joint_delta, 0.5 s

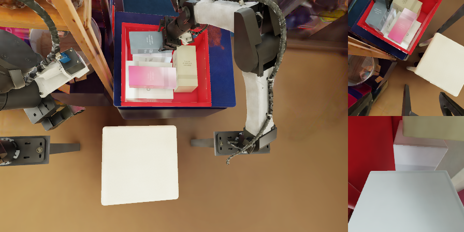R joints 26 142 97 -32 -24 113, 413 -90 544, 0 45 -89, -100 -9 -5, 65. L joints -60 60 60 -60 0 0, 128 151 812, 25 -42 -87, -87 -50 0, 93. Camera 10 -2 1257, 14 -18 -97, -3 -98 18

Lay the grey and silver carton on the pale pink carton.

R497524493512499503515
